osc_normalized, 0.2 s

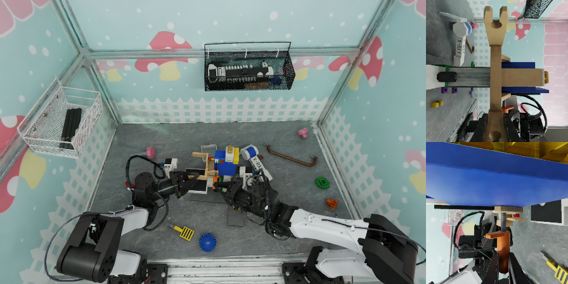R 239 26 209, 56 80 -21, -2 -24 -97, 13. L 286 105 193, 41 -91 -2, -1 -2 100, 20. Camera -121 48 892, 63 -1 -77, -1 -100 0

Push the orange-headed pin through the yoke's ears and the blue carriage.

[0.019, -0.002, 0.005, 0.000, 0.000, 0.000, 1.00, 0.000, 0.000, 0.000, 0.000, 0.000, 0.000, 1.00]
